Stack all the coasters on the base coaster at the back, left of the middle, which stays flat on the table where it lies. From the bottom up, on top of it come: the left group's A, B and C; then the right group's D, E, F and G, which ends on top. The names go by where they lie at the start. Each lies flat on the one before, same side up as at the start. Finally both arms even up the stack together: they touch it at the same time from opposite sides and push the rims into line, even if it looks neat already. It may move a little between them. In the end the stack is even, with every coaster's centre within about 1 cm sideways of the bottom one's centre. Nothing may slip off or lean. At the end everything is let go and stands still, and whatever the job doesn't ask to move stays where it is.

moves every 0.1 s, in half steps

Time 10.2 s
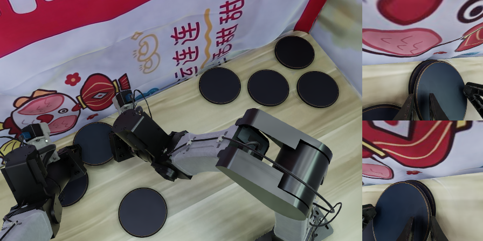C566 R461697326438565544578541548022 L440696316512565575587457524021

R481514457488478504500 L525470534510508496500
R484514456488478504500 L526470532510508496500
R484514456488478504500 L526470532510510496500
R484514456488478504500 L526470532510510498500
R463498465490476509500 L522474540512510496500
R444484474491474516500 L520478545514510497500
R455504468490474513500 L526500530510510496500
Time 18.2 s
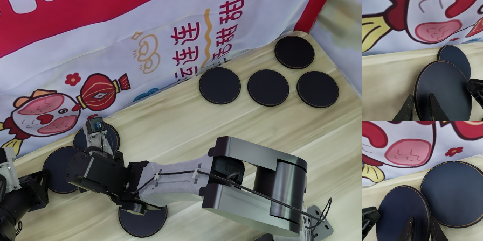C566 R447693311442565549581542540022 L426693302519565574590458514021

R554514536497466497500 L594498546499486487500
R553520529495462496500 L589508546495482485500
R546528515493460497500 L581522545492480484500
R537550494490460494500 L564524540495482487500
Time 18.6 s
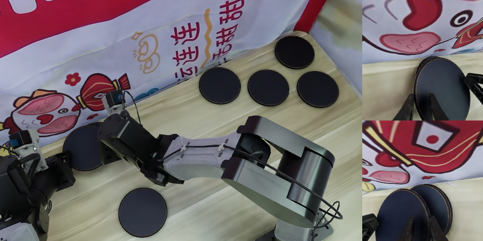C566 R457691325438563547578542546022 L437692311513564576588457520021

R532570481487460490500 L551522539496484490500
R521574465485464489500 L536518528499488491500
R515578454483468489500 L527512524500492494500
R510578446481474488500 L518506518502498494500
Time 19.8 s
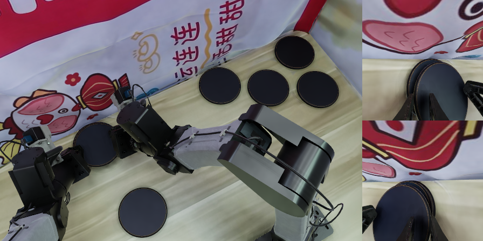C566 R461697327435565539574541554022 L441696315507565576585456530021

R500538459487488495500 L520496508503508497500
R500538459487488495500 L520496508502508494500
R477518473491486501500 L510494522506506496500
R453498487493484506500 L501490535508506497500
R464516478492484503500 L507512520504506495500
R478534465489484500500 L516530498499508493500
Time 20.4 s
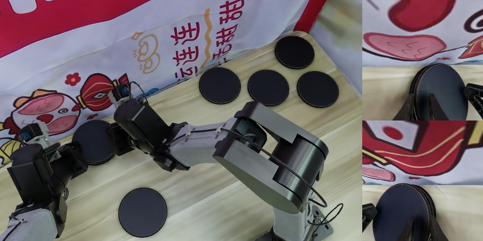C566 R460697329435565539574541554022 L439696318505564577585457530021

R488544456487482499500 L526538489495510491500
R489546454487482499500 L528538486495510491500
R502544468491490496500 L510534482495504496500
R515546480492496492500 L494536478492498499500
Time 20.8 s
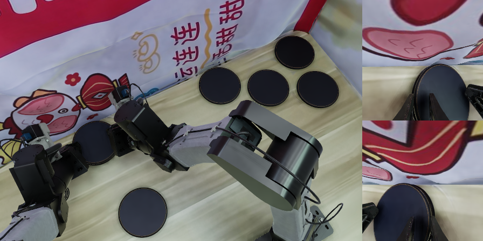C566 R459699329435565539574541554022 L439698318505564577585457531021

R528548494495502487500 L479536472490492502500
R543550507498510484500 L462536467489484506500
R545534512501510487500 L456524466491484507500
R547516517502510490500 L451512467494484508500
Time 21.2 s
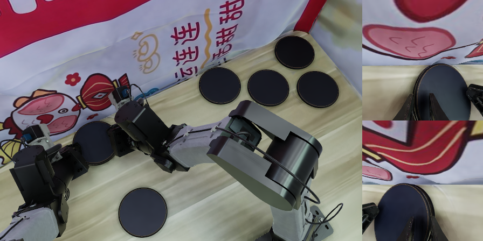C566 R460699329435565539573541554022 L438699318505564577585457531021

R557504504500508489500 L455494453494484508500
R566490497500508489500 L462478441494486508500
R580484470500504489500 L484468420495484511500
R584486448500498489500 L502474401495480511500
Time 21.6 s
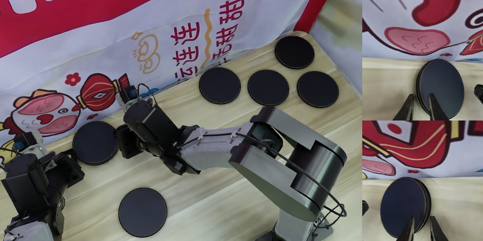C566 R466694325435565538573541555022 L438693310502564577584457533021

R595506423499490487500 L530500376490474509500
R598520406497484486500 L551516363489466506500
R593528396495478487500 L560524362490462504500
R583528389496474490500 L555524367492458503500
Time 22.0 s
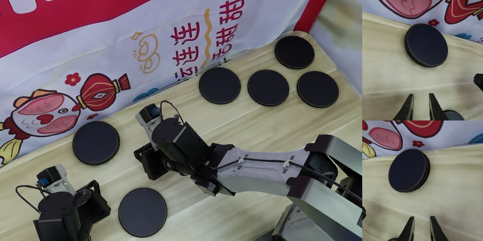C566 R479692311432566530567541562022 L455692291501566575583458536021

R570524399497474492500 L542520383494456504500
R563524407497474492500 L530518396497454503500
R551532424497480492500 L512522420498454504500
R542540435499484493500 L498528436501456503500
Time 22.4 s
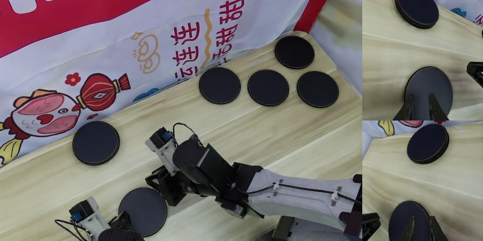C566 R485691296426565518556543571022 L472694275501569572580456541021

R536550456498492488500 L476534460501460507500
R532554476498498488500 L460536472502464510500
R527544492500502489500 L450528484502468512500
R528544496499504487500 L450524486501474513500
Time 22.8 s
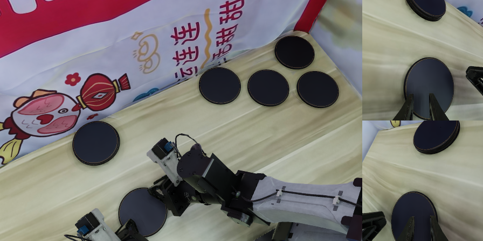C566 R486693292424564515552544573022 L473697272496569572575454548021

R529542497500504485500 L453516489501480513500
R527540498500504485500 L454514490501482513500
R527538498499504487500 L457514489500484515500
R527538498499506487500 L457514489500484515500
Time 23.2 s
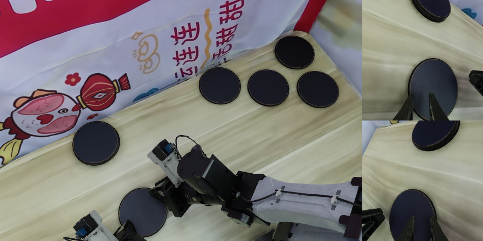C566 R487695291426565514552544573022 L472698272493569572574455550021

R523530501500506489500 L462510493501486513500
R514518504501504492500 L471506497502490510500
R508510506502504494500 L483502499501494507500
R507506505 L489500500500496504500
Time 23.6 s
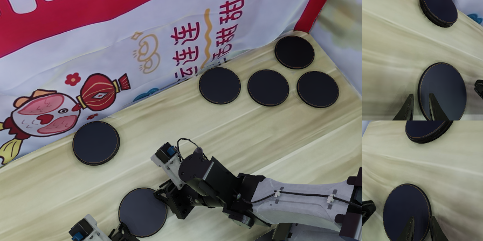C566 R489698291428568515555542572022 L469698271487568572574458553021

R505504504 L496500500
R504504502
hold
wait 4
R506520496 L502514494
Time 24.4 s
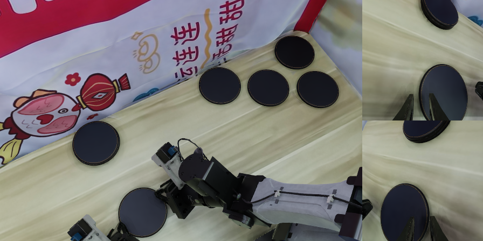C566 R489698291429568516555541572022 L468698271486567573574458553021

R512540492499500497500 L504526491497502501500
R511540494 L504530491
R505526498501502498500 L503524493
R507524494500502496500 L507518494498502499500
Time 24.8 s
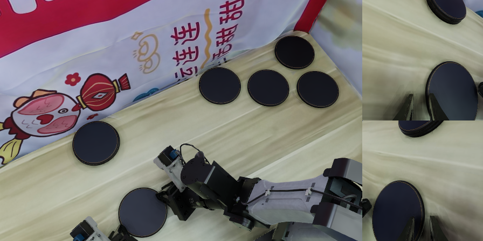C566 R489702291428567516555541573022 L468702270485569571574460554021

R515534489498502490500 L508518492496504498500
R507526483495500491500 L522508505498504495500
R496520479492500492500 L537494520499506491500
R496516474490496494500 L542490520500508489500
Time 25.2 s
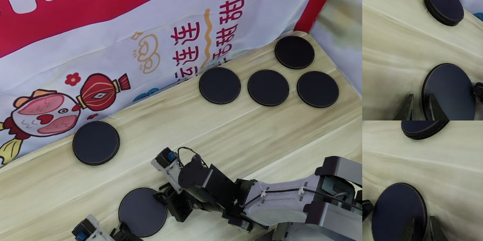C566 R488702291427566518554539574022 L469702272484568572573459554021

R494514472486494496500 L544488518502510486500
R491506470485492500500 L545484517502512484500
R485500463483488504500 L549476523506512481500
R475474472485488509500 L543458527510510482500
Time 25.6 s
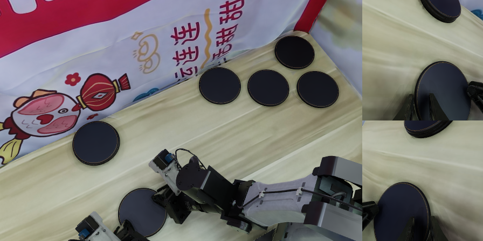C566 R487702290427567517554540575022 L471702273487569572573458553021

R466444482489488515500 L535438530511508483500
R465432485489488515500 L533426535514508482500
R458422496492490518500 L532424542514510482500
R450418505494490524500 L527432544512510486500
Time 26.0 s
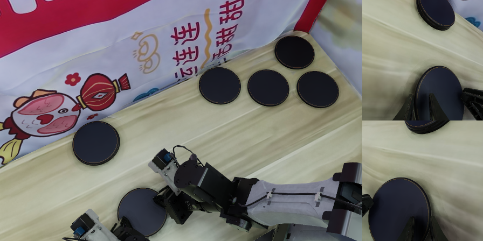C566 R488700289430570514555540574022 L470697274487567573572456554021

R449418509494490524500 L529436545510514487500
R452428506493488521500 L533444540509516489500
R454434502495486522500 L535450536507516488500
R456442497498486521500 L537456531507516488500
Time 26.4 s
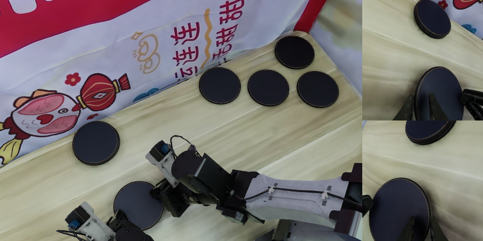C566 R487697292429570514555541572022 L468694277486567573572456554021

R458446491498486521500 L539462527508516486500
R460448492496488520500 L540464523508516486500
R462450493496488520500 L540466523508516486500
R462450493496488520500 L540464523508516486500
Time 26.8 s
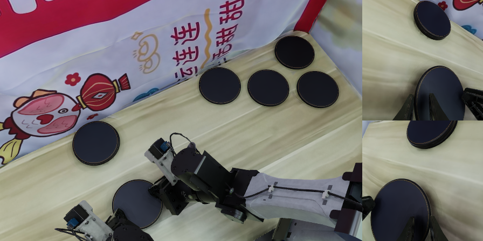C566 R485695293428568514555542572022 L467693277486567573572456554021

R466456488497488518500 L543466522508516486500
R473466482496486514500 L543468522508514486500
R474468478495486513500 L544470520508514486500
R474468478495486513500 L542470520508514486500
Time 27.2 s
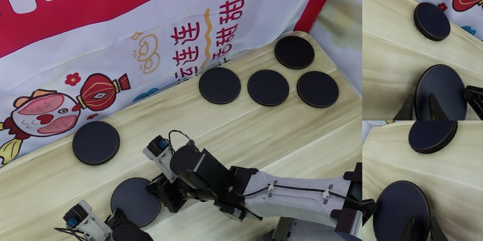C566 R485694294428568515554542573022 L467693278486567573572456554021

R476470479495486513500 L542470520508514486500
R476470479495486513500 L544470520508514486500
R477480482494488510500 L539472525507518488500
R479488487492492508500 L534476532506520490500
R468484504492496508500 L523470549506524490500
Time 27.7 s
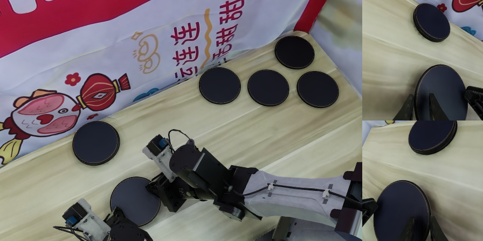C566 R484694294428568515555542573022 L466693279486567573572457554021

R457480519495500507500 L515466563508528490500
R443474537496504509500 L505462582509534493500
R436472549498510510500 L498462594509540493500
R426476562497514512500 L494468608509546495500
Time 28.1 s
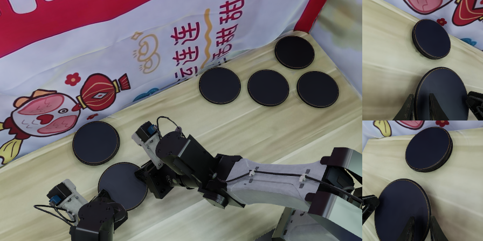C566 R477692303428567520558541570022 L457691289487566574574456552021

R422478572497516512500 L493470614509552495500
R422482574496518509500 L498476614509556495500
R423484570496518509500 L502480609511556494500
R429486561496516509500 L511484598512554492500
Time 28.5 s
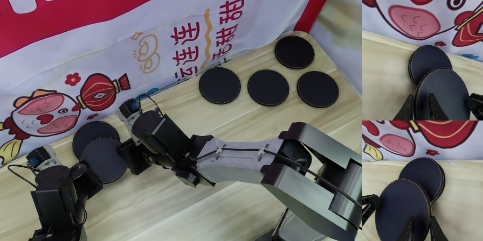C566 R466691317430566529565541564022 L445691306493566575579458544021

R436490554495514511500 L522488587510552491500
R444494540495510511500 L533492572511548489500
R450498531495508511500 L538494564511544489500
R458498517496504509500 L547496548509540489500
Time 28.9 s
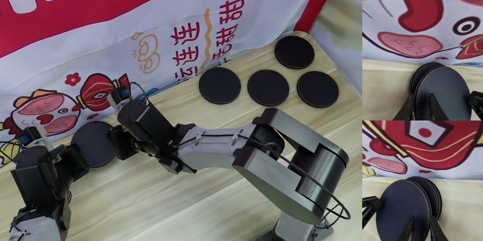C566 R461693325433565535570541559022 L439692315499565576583459537021

R464498509496502509500 L554494538510538487500
R468492500495500511500 L558488526508534486500
R470490494495498511500 L561486521508532486500
R473488491495496511500 L563484520508530486500
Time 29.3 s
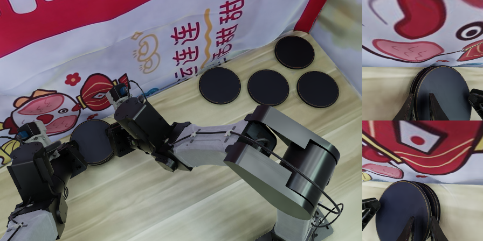C566 R460693327434565537571540557022 L438693317501565576585459534021

R472488488495494511500 L562486517508528486500
R473490487496494509500 L562486517508528486500
R474490485496494509500 L562486517506528485500
R473490487496494509500 L562486517506528485500
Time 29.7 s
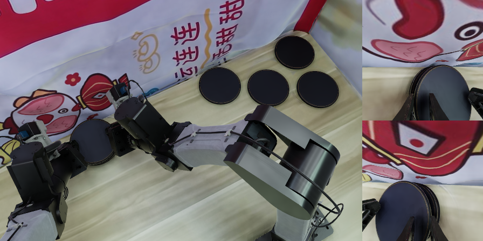C566 R460693327434564538572540557022 L439693317502564576585459533021

R474490485494494508500 L560486516506526485500
R474490485494492510500 L560488516506526485500
R472490484494492510500 L560488516506526485500
R481508479491490507500 L572492519507530483500
R488524476489488506500 L581496523508532482500
R491534470487488505500 L585516509503532482500
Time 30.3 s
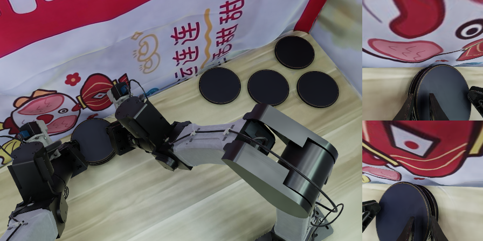C566 R460694329434564538572541557022 L439694318503564577585458532021

R495544461485486505500 L587532495500532480500
R494544456486486503500 L586532490500530480500
R492542456486486503500 L585532488498530480500
R502538470489492500500 L565528490497522486500
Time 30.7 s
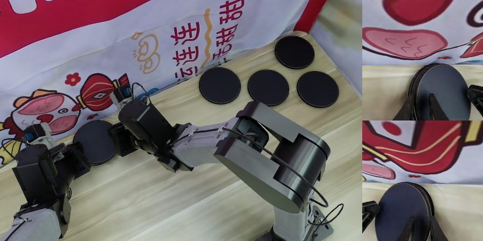C566 R461697329433564538572541556022 L440697318504564577585458531021

R512536486491500496500 L546526489496516490500
R525536497494506493500 L528526484494510493500
R538538512498512490500 L510528480493502497500
R541522517499514493500 L502516479494502498500
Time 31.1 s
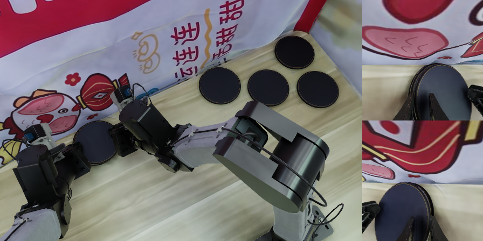C566 R461698329433564538572541556022 L440698318503564577585458531021

R542506520502512494500 L492504477497502497500
R554492512502512494500 L500486470
R564480503502510494500 L502472460499502497500
R587470504504504495500 L529454477504504502500
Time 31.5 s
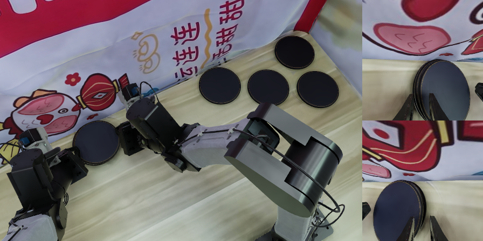C566 R466695329434564540573541555022 L439695314504565576584457532021

R609472515507498494500 L550452495505506504500
R640492533511490494512 L585474525503508503500
R656508541514482493512 L608490547504506502500
R663518546518474494514 L617496573506502500500
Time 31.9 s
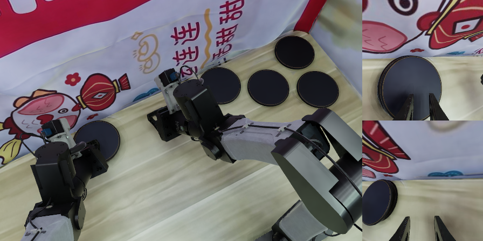C566 R489692338435563543574537556035 L454691318509563577588458524021

R655514543519464495509 L613498588508498501500
R648508540522458498512 L614500591506496500500
R642504538524452499509 L611500592506494500500
R637498546529450503513 L613498593508494501500
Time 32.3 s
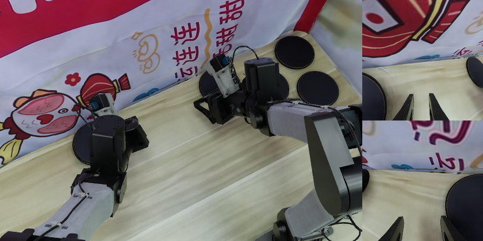C566 R518694349431562538567534566052 L476691334512559579589458518021

R637494557535450504509 L614502591508494501500
R633492560539450505511 L612506586506496502500
R632490564543452505508 L609510582504496502500
R619494563546458504510 L597508573504496502500
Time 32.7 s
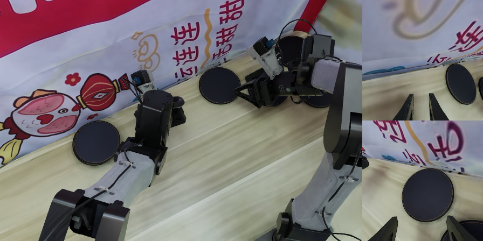C566 R542694359423557528553533578067 L496691349514557581590458514021

R612500558548464500506 L589508563504496502500
R587512547541470500506 L571512549504496502500
R570526540535476499500 L557516541
R541534526524482499500 L533522525
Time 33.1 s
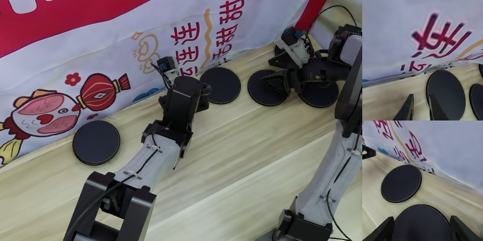C566 R557695368419552527542519589074 L507692357514555582590458512021

R522536516515488500500 L519524512
R509526504506494500500 L508520506
R503520497 L507514503
R503516493 L510508502
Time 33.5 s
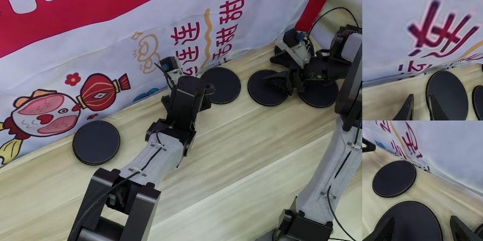C566 R558697370418551527538513592074 L508694358513555582590459513021

R503516493495502502500 L510508502
R503514493494502504500 L510508502
R504516491494502504500 L510508502
R503514493495502502500 L509508499
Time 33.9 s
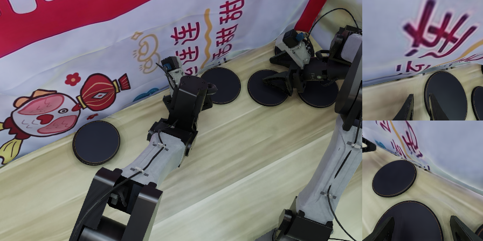C566 R559698370418551527538513592074 L509694358513555583590459513021

R502510494 L503508499
R502506494
R500506494
R500506496
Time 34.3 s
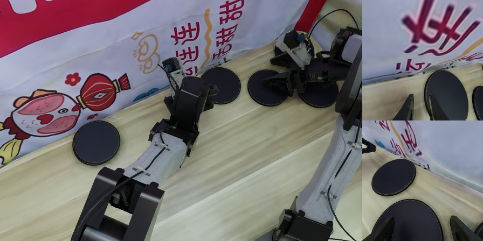C566 R559698370418551527538514591074 L509695358512555583590459514021

R500506496
R498504495
R498504495
R499502497
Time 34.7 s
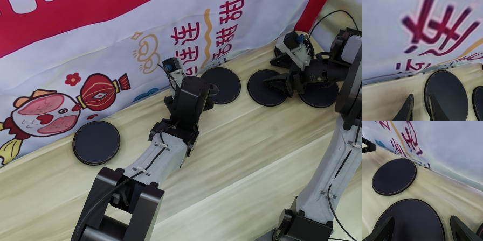C566 R559699370418551526538515591074 L509695358512555583590459514021

hold
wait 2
R507510499499500502500
R512520496
R510532491496500500500
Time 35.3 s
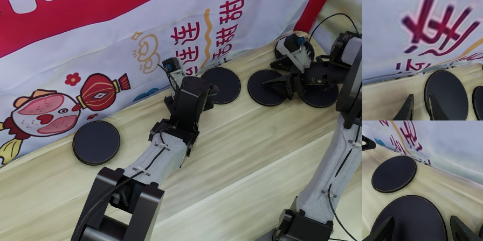C566 R560701369417550526539517591074 L509695358512555583590459514021

R505534487496500500500
R500536485493498495500
R498544478489498495500
R498524478493498491500
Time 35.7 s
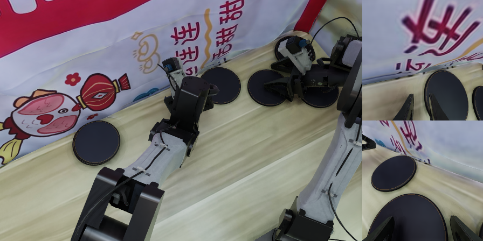C566 R560702369416548527539516591074 L509695358512555583590459514021

R497506475498498488500
R489506463495498487500
R485508457493496486500
R478508448493496486500
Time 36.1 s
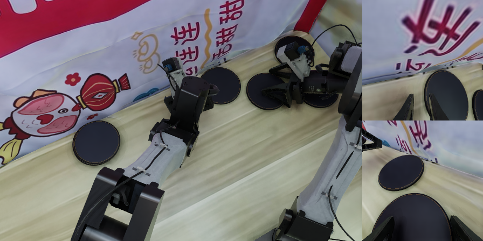C566 R558702364416547527539516591074 L509695358512555583590459514021

R472510438494496489500
R464510424494496489500
R461510417492496488500
R457510411491496490500
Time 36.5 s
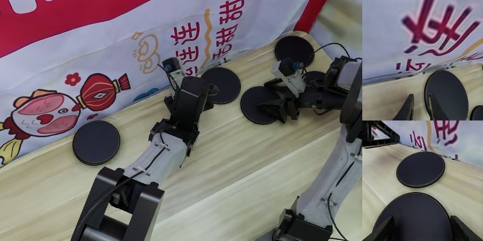C566 R553702352416547528539515591074 L509695358512555583590459514021

R455510410491496490500
R460510420491496490500
R464510431491496490500
R475510451494498489500
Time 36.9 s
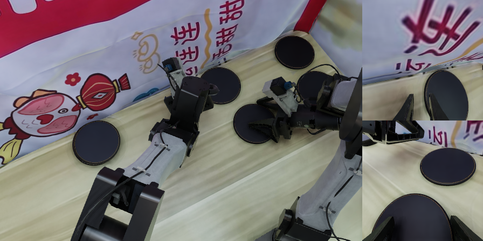C566 R547702340416548527538516591074 L509695358512555583590459514021

R481510462493498491500
R494490498499498491500
R506472528506498492500
R509458541508502492500 L502502501502502501500
